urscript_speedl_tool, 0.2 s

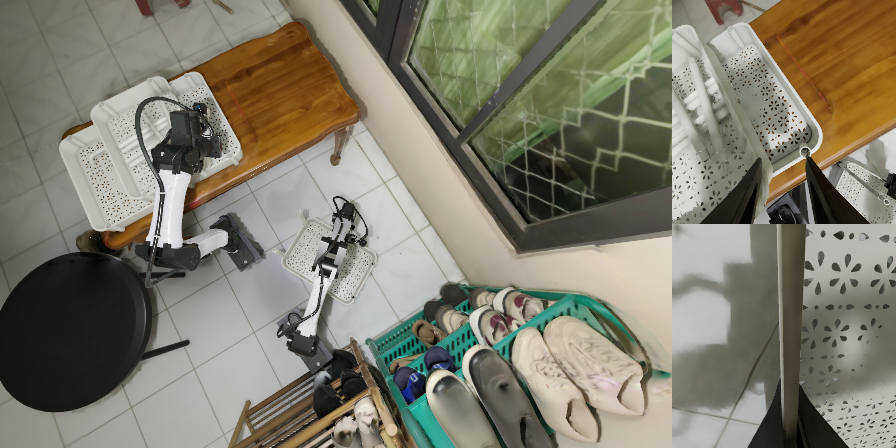R 40 1339 197, 8 98 -17, -51 -10 -85, 4. L -401 812 430, -11 79 60, 99 15 -2, 42. Camera 1402, 0 98 19, 100 0 0

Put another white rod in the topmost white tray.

speedl(in_tool([0.000, 0.000, 0.000, 0.00, 0.00, 0.00]), a=5) # right
rq_move(255) # right
speedl(in_tool([-0.006, 0.135, 0.012, -0.35, -0.25, 0.58]), a=5) # left
rq_move(135) # left
